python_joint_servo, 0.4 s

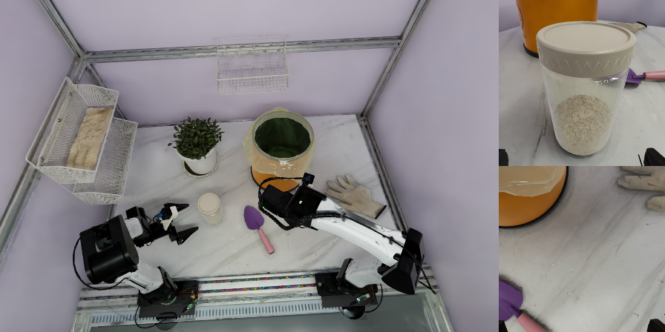R joints 55 82 76 -80 28 79, 208 -145 187, 41 -22 -89, -43 -90 2, 95. L joints 25 95 28 -25 80 91, 242 231 77, 40 -90 -17, -91 -41 2, 95. Camera -90 11 983, 51 -1 -86, -5 -100 -2
right.servo_j([0.954, 1.424, 1.319, -1.389, 0.486, 1.381])
right.gripper.move(0.095)
left.servo_j([0.430, 1.651, 0.488, -0.434, 1.393, 1.587])
left.gripper.move(0.095)

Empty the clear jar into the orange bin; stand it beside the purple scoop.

right.servo_j([0.955, 1.421, 1.317, -1.384, 0.486, 1.381])
left.servo_j([0.309, 1.681, 0.332, 0.328, 1.426, 1.015])
